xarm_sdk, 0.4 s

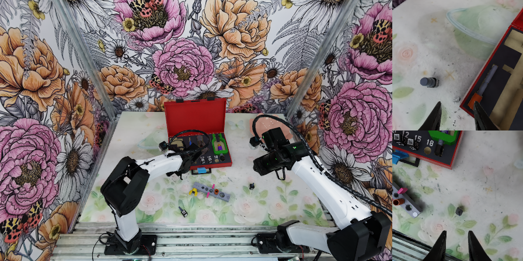R 252 -220 185, 32 15 -94, 41 -91 0, 28. L 328 181 86, 48 47 -74, 64 -76 -7, 39. Camera -137 54 881, 65 -1 -76, -1 -100 1
right.set_servo_cartesian([251.9, -219.8, 185.0, -179.9, -20.3, 24.5])
right.set_gripper_position(257)
left.set_servo_cartesian([328.4, 180.7, 86.1, -174.8, -42.0, 36.5])
left.set_gripper_position(365)

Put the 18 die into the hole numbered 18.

right.set_servo_cartesian([251.8, -219.8, 185.0, -179.9, -20.3, 24.5])
right.set_gripper_position(256)
left.set_servo_cartesian([297.4, 229.8, 77.1, -180.1, -49.9, 52.6])
left.set_gripper_position(372)
